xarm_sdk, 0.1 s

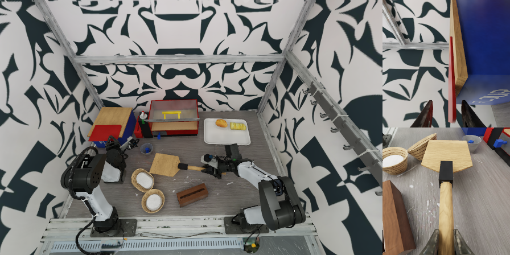R 243 -120 89, 14 84 -53, 99 -16 0, 19. L 409 384 137, 89 46 2, 2 1 -100, 36. Camera -120 -47 884, 63 -1 -78, -2 -100 0
right.set_servo_cartesian([243.5, -119.9, 88.8, 179.6, -58.1, 81.2])
right.set_gripper_position(173)
left.set_servo_cartesian([409.4, 384.1, 136.8, -88.9, 0.0, -62.3])
left.set_gripper_position(332)

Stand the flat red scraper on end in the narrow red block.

right.set_servo_cartesian([242.9, -120.1, 88.8, 179.4, -57.9, 81.4])
right.set_gripper_position(0)
left.set_servo_cartesian([410.4, 383.6, 132.1, -90.0, 0.5, -63.1])
left.set_gripper_position(336)
